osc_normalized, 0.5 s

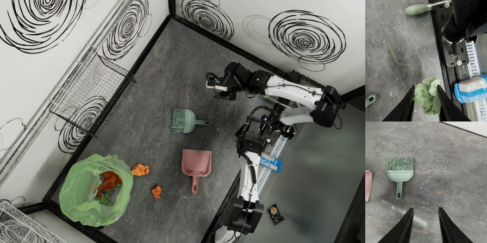R 325 -262 145, 51 25 -82, 42 -91 -1, 46. L 104 -181 97, -9 -45 -89, -98 19 1, 39. Camera 282 127 1224, 10 -17 -98, -86 -51 0

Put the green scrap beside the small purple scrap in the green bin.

[0.000, 0.000, 0.000, 0.000, 0.000, 0.000, 0.00, 0.012, 0.014, 0.007, 0.003, -0.004, 0.011, 0.25]
